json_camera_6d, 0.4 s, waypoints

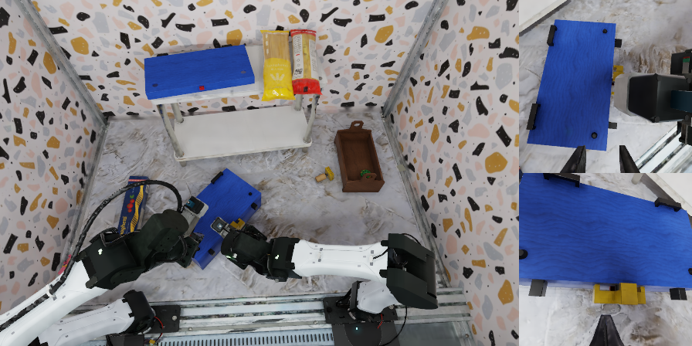R -69 179 857, -44 -12 89, 61 -77 20, 0. L -158 152 756, 36 -4 93, 83 46 -30, 29. Camera 949, 0 -53 -85
{"right": {"position": [-0.069, 0.179, 0.857], "rotation": [-0.660, -0.626, -0.415, 0.606, -0.770, 0.199], "gripper": 0.000}, "left": {"position": [-0.158, 0.152, 0.756], "rotation": [0.421, -0.885, -0.200, 0.833, 0.465, -0.300], "gripper": 0.029}}

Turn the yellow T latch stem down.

{"right": {"position": [-0.081, 0.173, 0.880], "rotation": [-0.654, -0.630, -0.419, 0.608, -0.767, 0.203], "gripper": 0.000}, "left": {"position": [-0.158, 0.152, 0.756], "rotation": [0.420, -0.885, -0.200, 0.834, 0.464, -0.301], "gripper": 0.030}}
